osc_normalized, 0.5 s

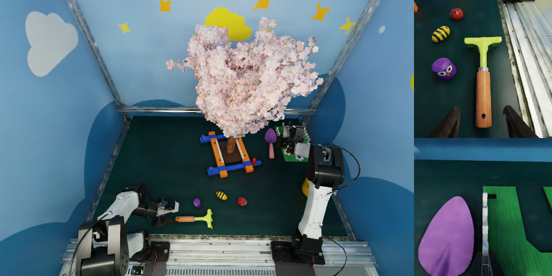R 575 -375 27, 78 1 -63, 1 -100 0, 6. L 121 184 62, 0 -84 -55, -100 -1 1, 48. Camera -126 62 870, 64 0 -77, 1 -100 1

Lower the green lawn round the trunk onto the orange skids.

[-0.045, 0.058, 0.329, 0.004, 0.013, -0.002, 1.00, 0.000, 0.001, 0.005, -0.008, 0.005, 0.009, -0.07]
